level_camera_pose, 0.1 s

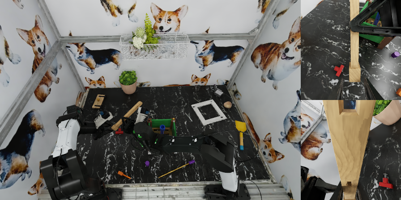R -140 677 442, -64 15 76, 52 81 28, 21. L -221 709 409, 68 64 36, 46 0 -89, 34. Camera 891, -1 76 64, 100 1 0
R465669361436515576552581528021 L445677352568564536546500411034

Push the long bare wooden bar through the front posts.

R465669361436515576552581528000 L447679353568563537546502411034
